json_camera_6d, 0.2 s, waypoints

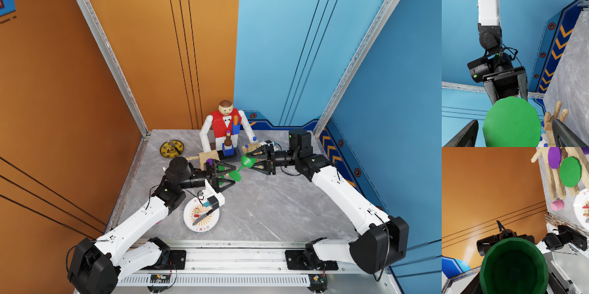R 110 53 681, -97 9 23, 20 83 53, 52. L 40 101 637, 99 -9 9, 1 74 67, 76. Camera 885, -1 -64 -77
{"right": {"position": [0.110, 0.053, 0.681], "rotation": [0.138, -0.556, 0.819, 0.204, 0.826, 0.526], "gripper": 0.052}, "left": {"position": [0.040, 0.101, 0.637], "rotation": [0.122, 0.666, -0.736, 0.007, 0.741, 0.671], "gripper": 0.076}}

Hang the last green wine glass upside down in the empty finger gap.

{"right": {"position": [0.110, 0.053, 0.682], "rotation": [0.139, -0.557, 0.819, 0.203, 0.826, 0.527], "gripper": 0.011}, "left": {"position": [0.041, 0.101, 0.636], "rotation": [0.122, 0.672, -0.731, 0.008, 0.735, 0.678], "gripper": 0.036}}
